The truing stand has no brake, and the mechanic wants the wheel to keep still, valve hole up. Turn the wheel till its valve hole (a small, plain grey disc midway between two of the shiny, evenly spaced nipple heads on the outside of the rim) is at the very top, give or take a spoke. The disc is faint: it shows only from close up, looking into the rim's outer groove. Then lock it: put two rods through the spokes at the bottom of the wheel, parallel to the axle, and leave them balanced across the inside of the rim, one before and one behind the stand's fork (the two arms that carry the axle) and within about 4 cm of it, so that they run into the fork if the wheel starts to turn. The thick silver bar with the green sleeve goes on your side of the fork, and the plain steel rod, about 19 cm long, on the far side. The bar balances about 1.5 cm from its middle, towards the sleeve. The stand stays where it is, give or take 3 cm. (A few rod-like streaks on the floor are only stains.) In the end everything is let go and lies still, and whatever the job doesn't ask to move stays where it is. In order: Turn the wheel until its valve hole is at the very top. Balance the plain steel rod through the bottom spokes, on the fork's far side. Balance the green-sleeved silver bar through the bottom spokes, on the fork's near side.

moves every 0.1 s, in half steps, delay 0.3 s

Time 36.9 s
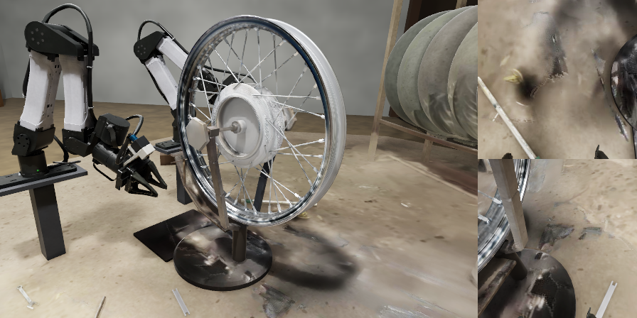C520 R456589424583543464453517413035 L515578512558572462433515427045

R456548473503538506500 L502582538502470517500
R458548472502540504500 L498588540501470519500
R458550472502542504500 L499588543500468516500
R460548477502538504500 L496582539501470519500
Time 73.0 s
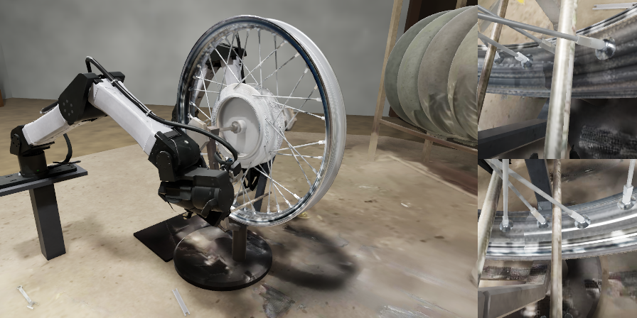C520 R498596415546560566573516434007 L512600458490556418432556547016

R499512502 L499498497
R500502500
hold
hold
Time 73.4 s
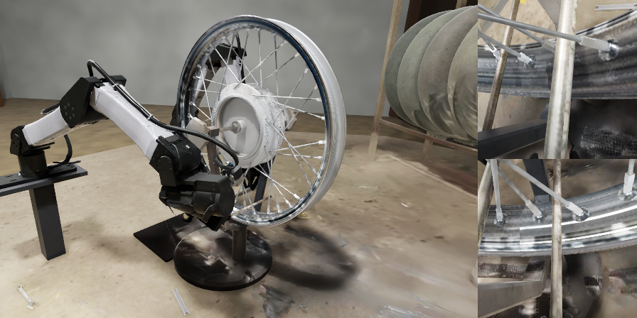C520 R498599415545561565573517433007 L513600458491556418432557546016

hold
hold
hold
R503502502 L503504495
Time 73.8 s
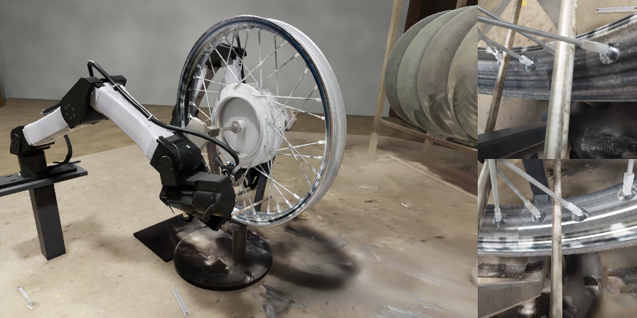C520 R498599415545561565573517433007 L512599458490555417432557546016

R508502502501498498493 L503506490
R510504503 L504508489
R510504506499496497493 L507512488502502501490
R508502507 L510514490
R508500507 L510512490
R504500505 L506510494
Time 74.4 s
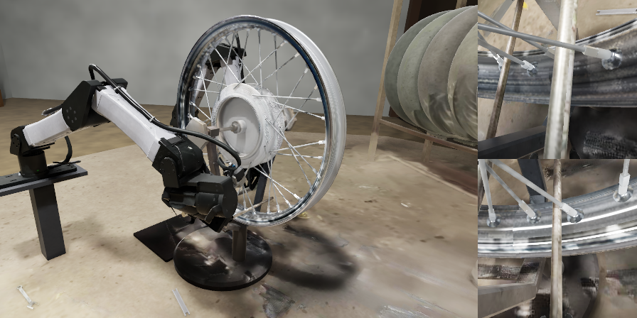C520 R499599415546561565573516434007 L512599457490555417432557546016

L502510497
L504510498
L504510498
L504510498
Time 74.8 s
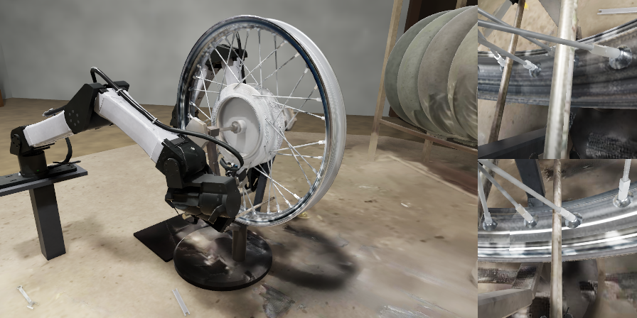C520 R501600415545561565574516434007 L513600455489554417432557546016

L503508499
L503504499
hold
hold
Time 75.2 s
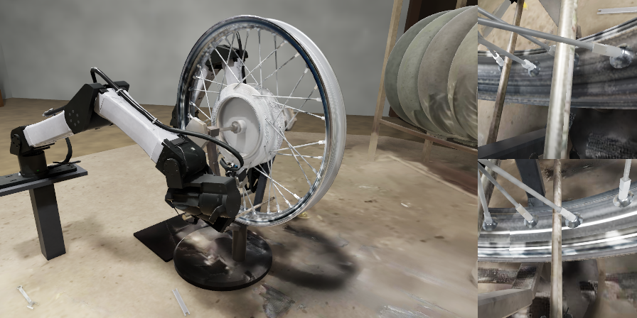C520 R501600415545561565574516434007 L513600455489555417432557546016

hold
hold
hold
hold
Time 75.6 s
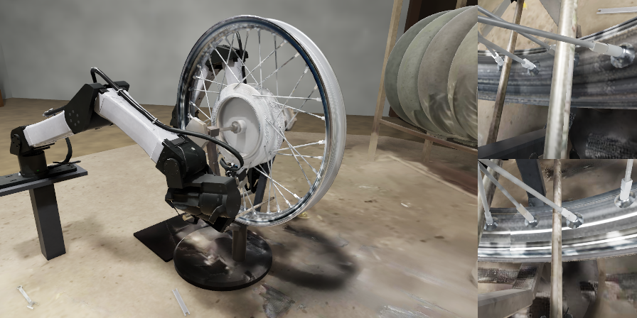C520 R501600415545561565574516434007 L513601455489555417432557547016

L501504503
L502506505
R500498500500500500514 L502506505502500501514
R500498500500500500505 L501504503500500500508
L501502503501500498505
L499506506
L499506506
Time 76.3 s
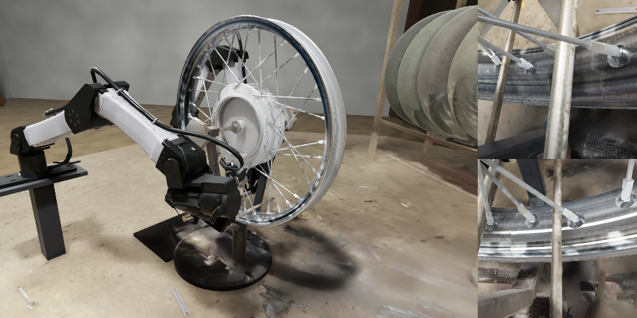C520 R501600416545561566574516435012 L513601455488555417432556547021

L500506504
L497506505
R501500498498500499508 L498506503503500499508
R501500498498500499508 L498506503503500499508
L500506504
L500506504
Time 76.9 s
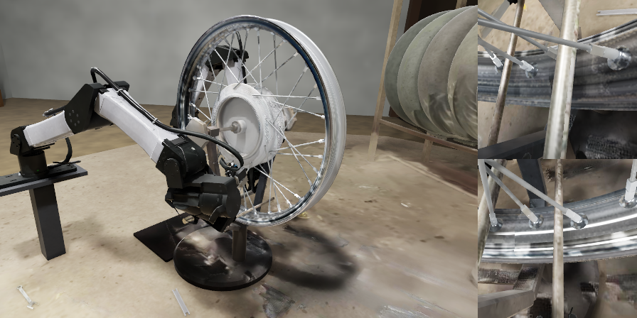C520 R501600416545560566574516435014 L513601455488554417432556547025

L498506503
L498504503
R482498483499504502500 L500492516
R467494465498508503500 L499480530
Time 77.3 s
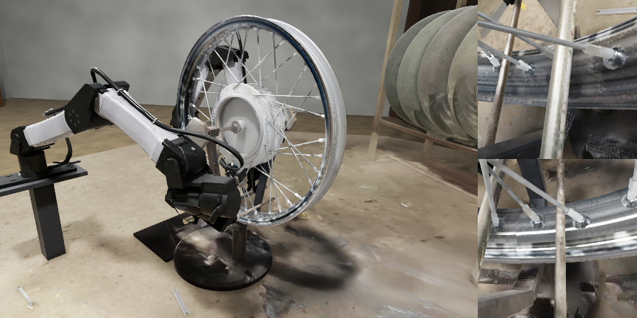C520 R501600416545560566574516435019 L513601455488555417433557547031

R450486446496514500500 L515466547500496500500
R448460422492518491500 L532450557497496498500
R460446424490516490500 L533452547496496495500
R458444428491516488521 L540452548494498494514
